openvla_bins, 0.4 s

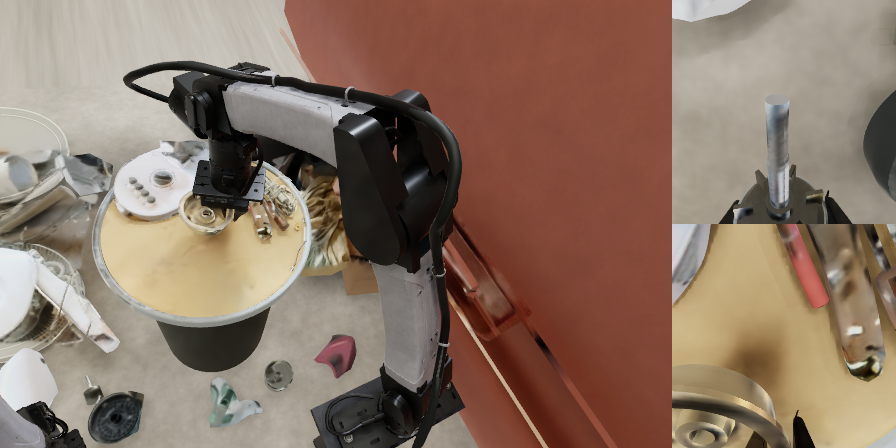R -176 -17 667, -21 55 81, 98 9 20, 12. L -569 485 829, -40 42 81, 75 -35 55, 42. Camera 1136, 22 -55 -80

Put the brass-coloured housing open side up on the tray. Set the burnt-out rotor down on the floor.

125 135 139 128 127 129 0 124 132 138 130 128 129 0
